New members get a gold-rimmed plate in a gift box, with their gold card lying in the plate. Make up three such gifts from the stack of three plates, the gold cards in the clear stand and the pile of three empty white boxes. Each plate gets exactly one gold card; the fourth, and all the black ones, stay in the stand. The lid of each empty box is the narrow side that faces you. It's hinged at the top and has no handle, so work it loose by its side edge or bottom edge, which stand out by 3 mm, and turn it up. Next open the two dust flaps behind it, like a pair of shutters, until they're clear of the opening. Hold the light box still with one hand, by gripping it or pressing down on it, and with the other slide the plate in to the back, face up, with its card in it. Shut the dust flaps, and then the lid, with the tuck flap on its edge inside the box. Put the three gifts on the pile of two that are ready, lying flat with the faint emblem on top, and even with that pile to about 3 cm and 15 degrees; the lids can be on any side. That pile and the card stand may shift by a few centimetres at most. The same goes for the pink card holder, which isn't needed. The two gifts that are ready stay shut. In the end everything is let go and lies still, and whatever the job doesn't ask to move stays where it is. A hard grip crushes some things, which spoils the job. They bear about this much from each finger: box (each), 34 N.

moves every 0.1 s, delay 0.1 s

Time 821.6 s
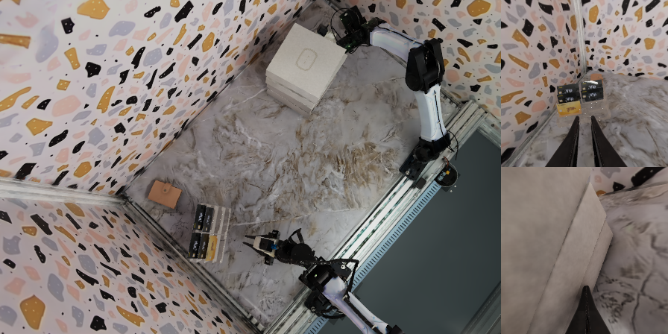C581 R565784401421554470509559581000 L497745235406522525528508596016

R490499483496496501500
R492499485496496501500
R492499486496496501500
R492499486496496501500
R493499486496496501500
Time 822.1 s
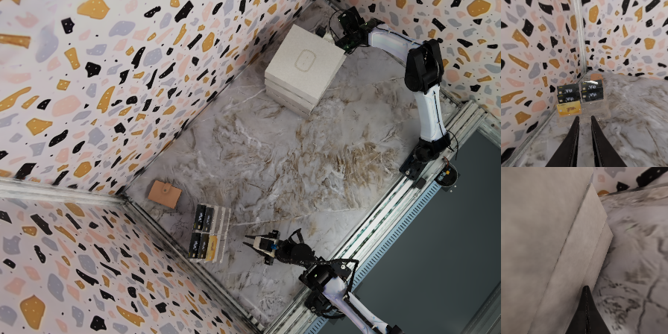C581 R564784400422554469508558581000 L497745235406522525528508596016

R494499487496497501500
R495499490496497501500
R497499492496498501500
R498499494496498501500
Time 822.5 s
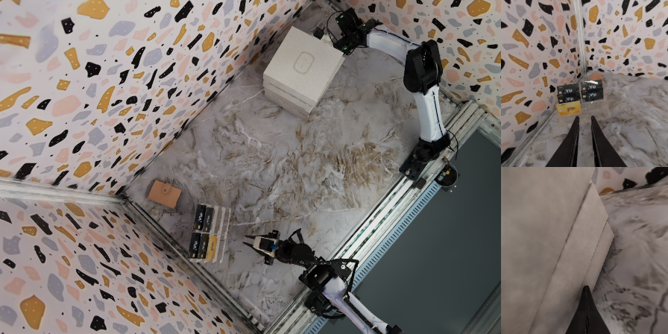C581 R563784398423554468507559581000 L497745235406522525528508596016

R498499495497499502500
R499500496497499502500
R499500497497499502500
R499500497498499502500
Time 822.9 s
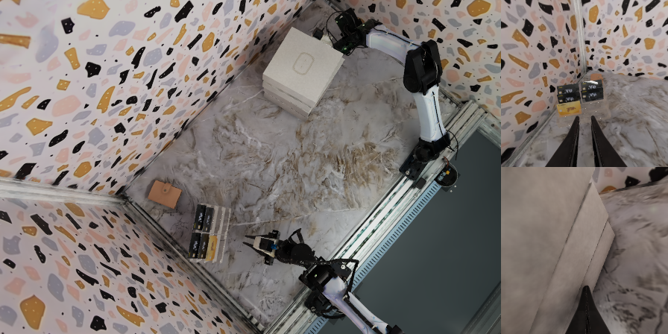C581 R562784397423554467507559580000 L497745235406522525528508596016

R499500497498499502500
R499500497498499502500
R499500497498499502500
R499500498
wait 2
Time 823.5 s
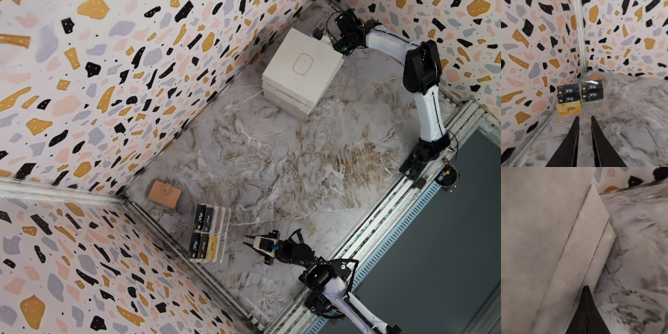C581 R562784397422552465505561579000 L497745235406522525528508596016

hold
hold
hold
R508500510500503499526
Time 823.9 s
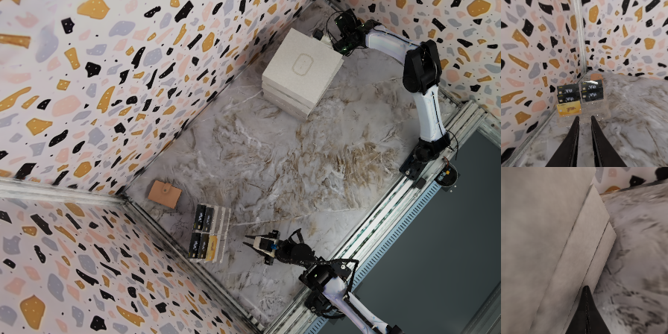C581 R562784396422552465505561579000 L497745235406522525528508596016

R516499519500505499526
R524495524502509500519
R530489529505512501500
R535486529508516501500
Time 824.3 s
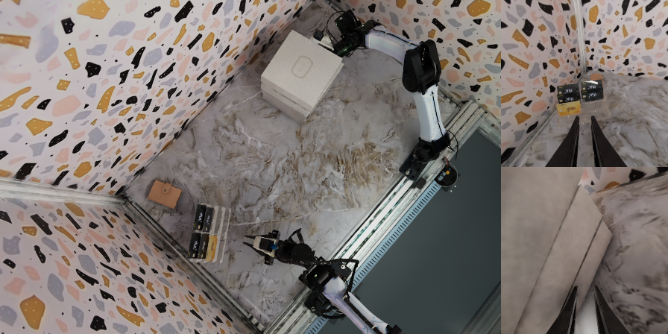C581 R564785395421549463505565576024 L497745235406522525528508596016

R538481531513519500500
R538477534519521500500
R537475537522523500500
R539475538524525500500
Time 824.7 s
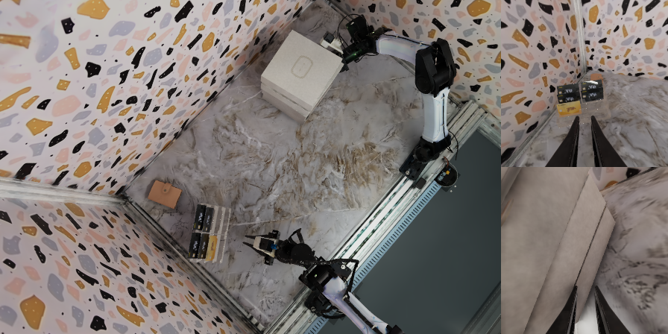C581 R571781391417546470509565576024 L497745235406522525528508596016

R542478538525528499500
R547479535527530497500
R550478534529532497500
R541481539527529496500
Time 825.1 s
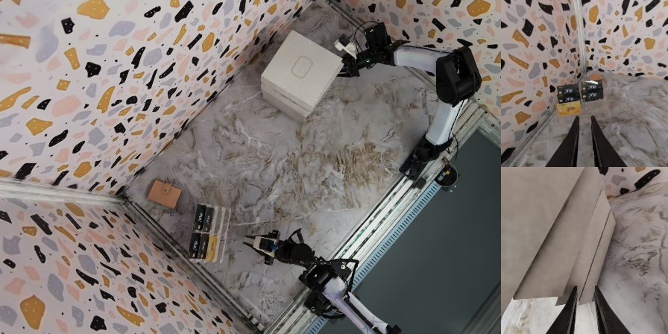C581 R580775385412546485516557581024 L497745235406522525528508596016

R541479539527530497500
R543479536527531497500
R544484532524530496500
R544477532525531497500
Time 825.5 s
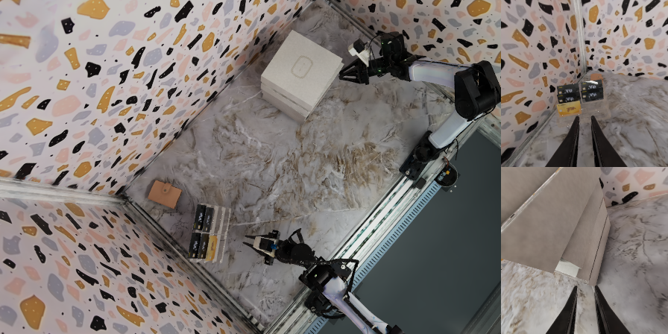C581 R588770380411545501524547585024 L497745235406522525528508596016

R544473531527532497500
R543477530524531497500
R541471526525532497500
R539467521527534497500
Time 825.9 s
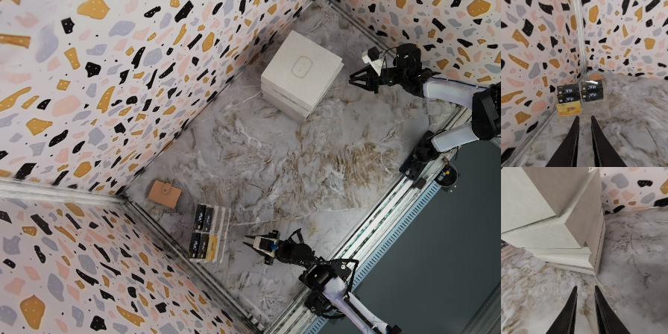C581 R594764376411543516533534588024 L497745235406522525528508596016

R538463512528536497500
R534457508528536498500
R530467523522533499500
R530482536514531499500
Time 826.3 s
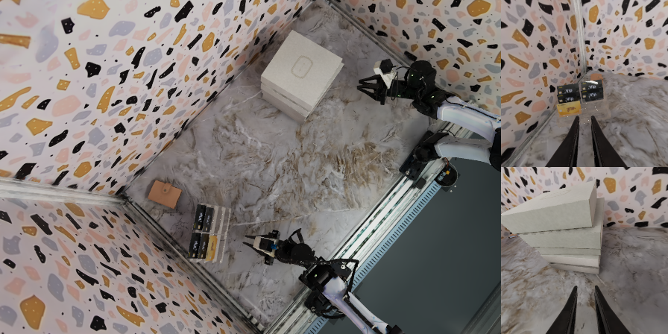C581 R597752365413536533541515590024 L497745235406522525528508596016

R529498543507529498500
R528501541506527498500
R526498539506525499500
R526496538507524500500
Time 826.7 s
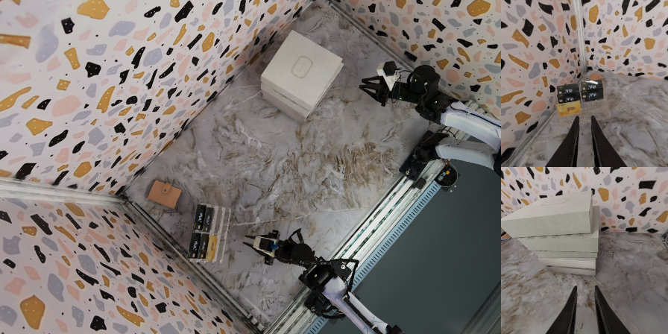C581 R598753366416538539547514587024 L497745235406522525528508596016

R522493535508521500500
R518490530508518500500
R512488524508514500500
R509490518507511500500
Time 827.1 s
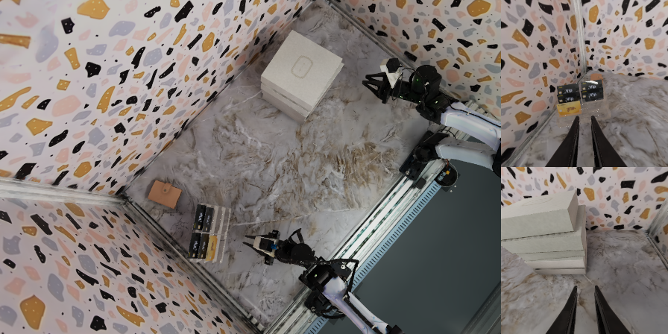C581 R602754372421537549556512582024 L497745235406522525528508596016

R507493514505508500500
R506496510503506499500
R504499506502504499500
R502500502
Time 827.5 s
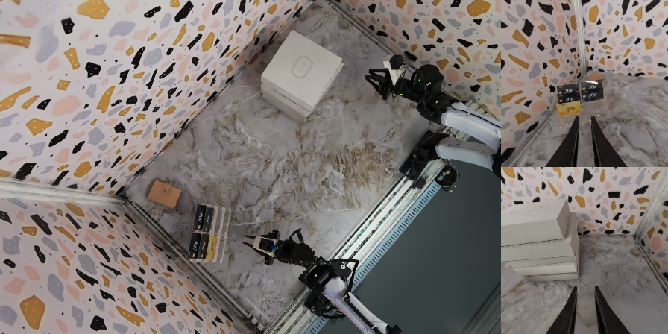C581 R604752375425535556562509578024 L497745235406522525528508596016

hold
hold
R499501498
R499501498
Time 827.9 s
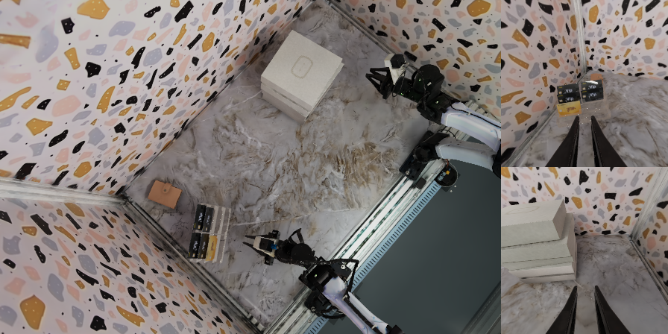C581 R604751376425534557563508577024 L497745235406522525528508596016

R499501498
R499501498
R499501498
R499501498
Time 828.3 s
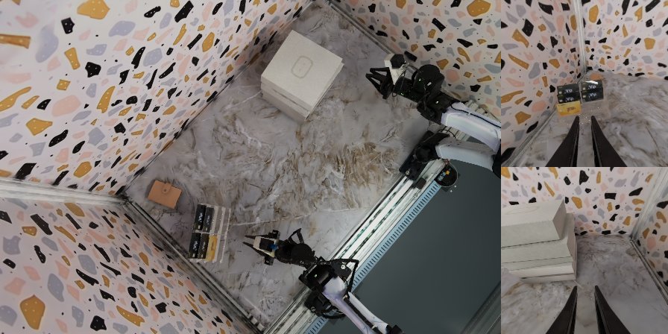C581 R604751376425534557563508577024 L497745235406522525528508596016

R499501499
hold
hold
hold
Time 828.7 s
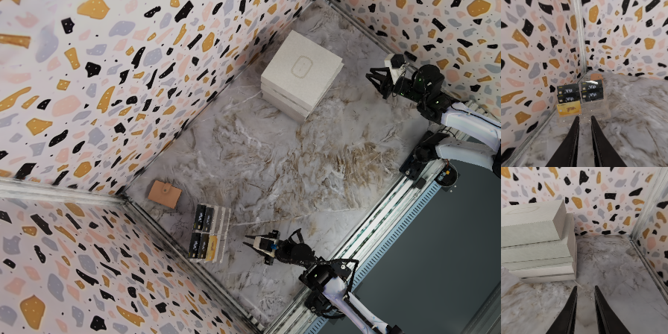C581 R604751376425534557563508577024 L497745235406522525528508596016

hold
hold
hold
hold
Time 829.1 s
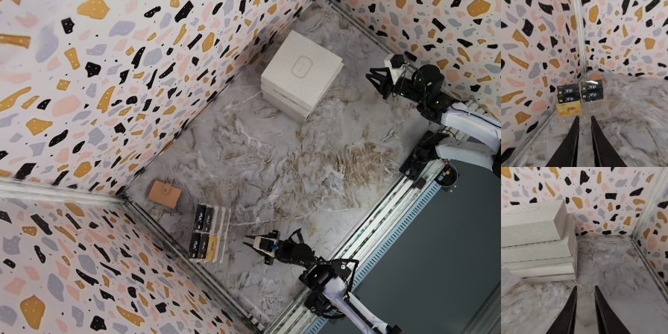C581 R604751375425534557563508577024 L497745235406522525528508596016

done
